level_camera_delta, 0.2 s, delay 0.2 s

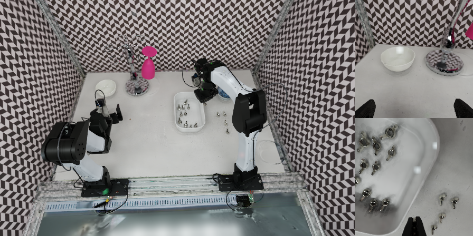R 145 760 580, 0 99 11, 88 -6 47, 5. L -341 769 543, -10 19 98, 99 -3 11, 91. Camera 891, 1 85 53, 100 -1 0

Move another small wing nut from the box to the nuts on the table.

R558521468498514503495 L500500500
